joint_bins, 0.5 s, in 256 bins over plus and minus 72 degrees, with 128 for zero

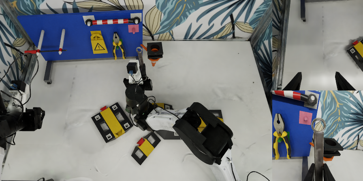R joints 47 127 72 56 57 -14, 466 -5 175, 99 -16 -1, -16 -97 21, 14. L joints 19 57 58 -57 12 16, 252 357 218, 57 -1 -82, -1 -100 0, 58. Camera -10 -2 861, 48 2 -88, 1 -100 -2

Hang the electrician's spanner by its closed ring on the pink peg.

122 145 151 122 123 130 0 128 128 128 128 128 128 164
